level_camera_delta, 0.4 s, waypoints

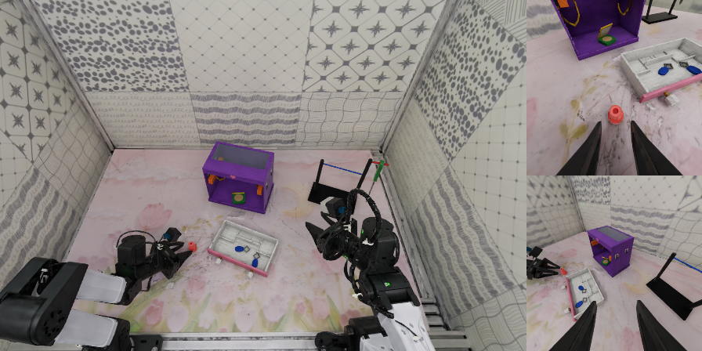R 144 646 372, -54 33 78, 82 0 57, 51. L -244 846 383, 57 52 64, 74 3 -68, 39. Camera 884, 0 78 63, 100 -1 0

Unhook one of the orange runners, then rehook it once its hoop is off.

R500500500499501501501 L481482478501503500501
